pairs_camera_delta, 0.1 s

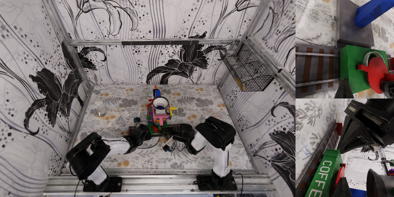R 78 209 897, -90 -16 40, -18 -70 -69, 0. L -1 215 915, 37 -8 93, 86 -35 -37, 0. Camera 897, -1 -64 -77

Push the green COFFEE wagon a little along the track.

R: position x=+1 y=-10 z=+2 rotation rx=+1.4 ry=+0.0 rz=+0.0 | L: position x=-7 y=-1 z=-2 rotation rx=+0.7 ry=-1.4 rz=-0.3
